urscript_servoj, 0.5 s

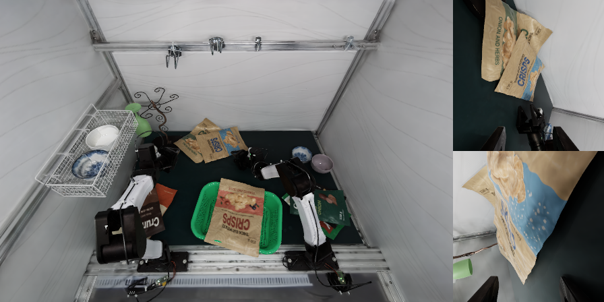R joints 24 137 78 36 -20 83, 530 -4 34, 65 67 -36, -26 -25 -93, 54. L joints 7 81 52 -3 28 -65, 416 282 201, 81 -36 -47, 36 -33 87, 42. Camera -132 50 885, 64 -1 -77, -1 -100 0
servoj([0.4174, 2.3921, 1.3664, 0.6324, -0.3479, 1.4447]) # right
rq_move(97) # right
servoj([0.1183, 1.4132, 0.9043, -0.0503, 0.4810, -1.1351]) # left
rq_move(133) # left

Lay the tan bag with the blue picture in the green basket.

servoj([0.4149, 2.4116, 1.3635, 0.7079, -0.3974, 1.4495]) # right
rq_move(94) # right
rq_move(136) # left
